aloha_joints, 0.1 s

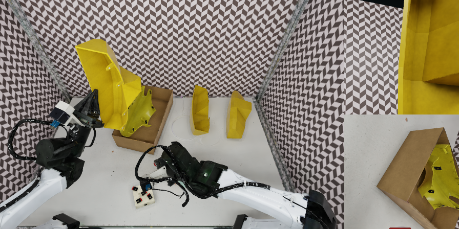R joints 58 69 52 -22 7 -72, 208 -6 207, 51 59 -63, 57 32 76, 13. L joints -22 61 38 64 6 2, 299 168 470, 67 -38 64, -43 -90 -9, 3. Camera -117 -60 870, 64 1 -77, 0 -100 0
[-0.390, 1.069, 0.659, 1.119, 0.110, 0.041, 0.03, 1.018, 1.198, 0.904, -0.385, 0.130, -1.251, 0.14]

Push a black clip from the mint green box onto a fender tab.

[-0.390, 1.069, 0.659, 1.119, 0.110, 0.041, 0.00, 1.055, 1.119, 0.854, -0.097, 0.149, -1.375, 0.00]
